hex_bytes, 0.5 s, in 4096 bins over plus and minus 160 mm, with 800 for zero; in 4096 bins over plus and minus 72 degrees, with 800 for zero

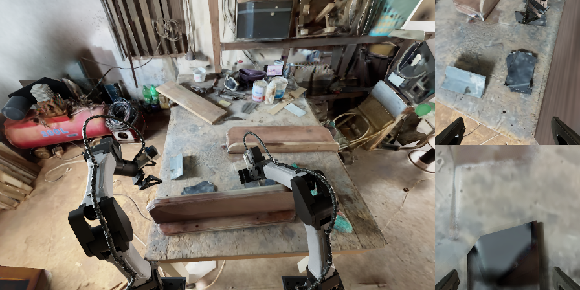R 145 851 548, -11 90 43, 97 0 26, 93. L -258 656 444, 64 70 31, 45 -1 -90, 92. Camera 872, -2 75 67, 100 2 0

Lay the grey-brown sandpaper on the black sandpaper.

7C37FC88E80380C7FF0007FB7FF805800800800000
